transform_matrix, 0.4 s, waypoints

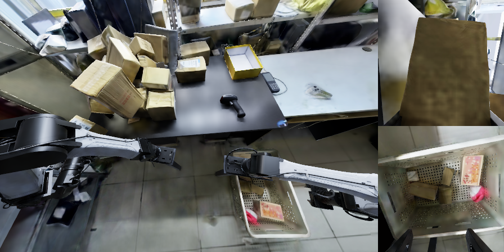R -62 -644 -216, 5 -16 -99, -100 0 -5, 64. L -12 520 128, 87 45 -22, 19 10 98, 76. Camera -86 -6 551, 44 13 -89, 15 -99 -7
right matrix: -0.007 -0.999 0.053 -0.062 -0.987 -0.001 -0.158 -0.644 0.158 -0.054 -0.986 -0.216; gripper: 0.064
left matrix: -0.456 0.194 0.869 -0.012 0.890 0.096 0.446 0.520 0.003 0.976 -0.216 0.128; gripper: 0.076

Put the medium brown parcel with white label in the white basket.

right gripper: 0.065
left matrix: -0.463 0.183 0.867 -0.011 0.886 0.109 0.451 0.516 -0.012 0.977 -0.213 0.136; gripper: 0.035
